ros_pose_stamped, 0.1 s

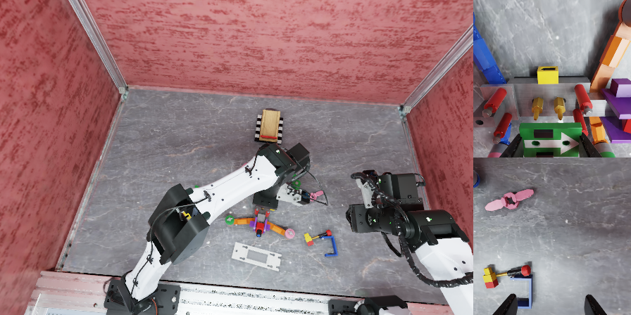R 244 -268 135, 34 5 -94, 16 -99 0, 54. L 286 -15 84, 1 1 -100, -99 13 -1, 45. Camera 25 54 827, 47 3 -88, 8 -100 1
right_pose: {position: {x: 0.2438, y: -0.2676, z: 0.1347}, orientation: {x: -0.981, y: -0.078, z: -0.177, w: 0.012}}
right_gripper: {position: 0.0540}
left_pose: {position: {x: 0.2859, y: -0.0154, z: 0.0837}, orientation: {x: -0.658, y: 0.753, z: 0.000, w: 0.005}}
left_gripper: {position: 0.0454}

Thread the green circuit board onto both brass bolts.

right_gripper: {position: 0.0549}
left_pose: {position: {x: 0.2890, y: -0.0175, z: 0.0808}, orientation: {x: -0.657, y: 0.754, z: -0.010, w: 0.001}}
left_gripper: {position: 0.0330}
